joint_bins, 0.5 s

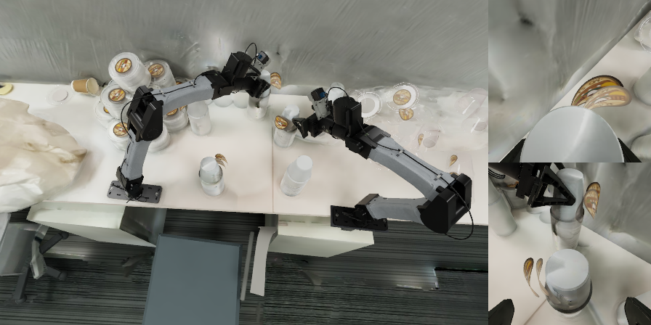R joints 43 68 53 -14 -1 -1, 280 -167 242, 62 61 -49, 70 -72 0, 92. L joints -45 123 106 -15 -1 0, 440 -8 208, 61 -59 -52, -70 -72 0, 67. Camera -272 -4 984, 42 3 -91, 11 -99 2

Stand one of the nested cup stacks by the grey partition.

128 135 125 139 128 128 255 130 136 134 129 129 129 111
